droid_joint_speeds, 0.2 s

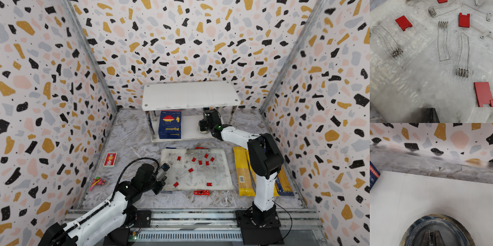R joints 26 116 80 -1 10 7, 516 -80 132, 79 19 -58, 23 -97 0, 5. L joints -32 43 10 -13 11 12, 180 148 59, 48 -54 -69, -75 -66 0, 0. Camera -127 57 864, 65 -2 -76, -1 -100 1

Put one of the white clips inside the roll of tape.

[0.00, 0.00, -0.01, 0.01, 0.00, 0.00, 0.98, 0.00, 0.00, 0.00, 0.00, 0.00, 0.00, 1.00]
